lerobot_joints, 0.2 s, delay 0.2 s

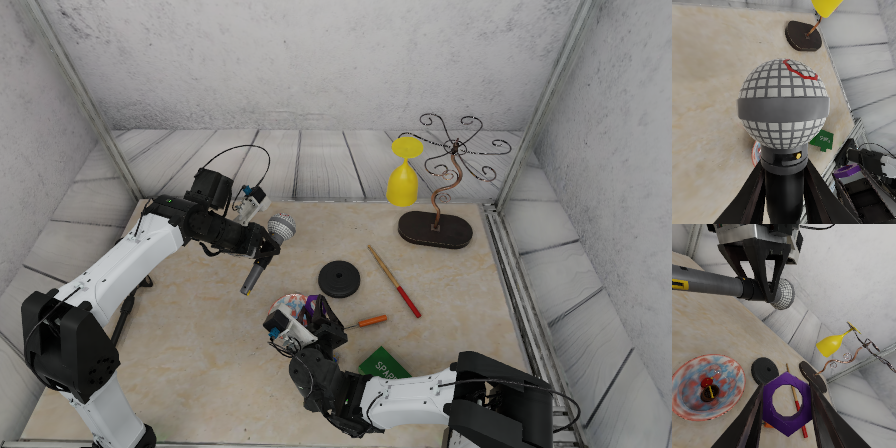R joints 72 86 34 42 64 -33, 253 -25 207, 99 12 -8, 14 -72 68, 45. L joints -20 102 95 -53 31 -7, 380 78 229, 23 -63 -74, -44 -75 50, 31. Camera -131 -80 895, 66 2 -75, 2 -100 -1
{"right_j1.pos": 71.8, "right_j2.pos": 86.4, "right_j3.pos": 33.8, "right_j4.pos": 42.2, "right_j5.pos": 63.8, "right_j6.pos": -33.5, "right_grip.pos": 47, "left_j1.pos": -19.6, "left_j2.pos": 102.4, "left_j3.pos": 95.3, "left_j4.pos": -53.2, "left_j5.pos": 31.3, "left_j6.pos": -6.9, "left_grip.pos": 33}

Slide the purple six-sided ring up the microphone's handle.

{"right_j1.pos": 77.7, "right_j2.pos": 93.0, "right_j3.pos": 40.7, "right_j4.pos": 64.1, "right_j5.pos": 64.7, "right_j6.pos": -51.5, "right_grip.pos": 32, "left_j1.pos": -20.2, "left_j2.pos": 108.4, "left_j3.pos": 104.2, "left_j4.pos": -62.7, "left_j5.pos": 34.7, "left_j6.pos": -15.9, "left_grip.pos": 18}
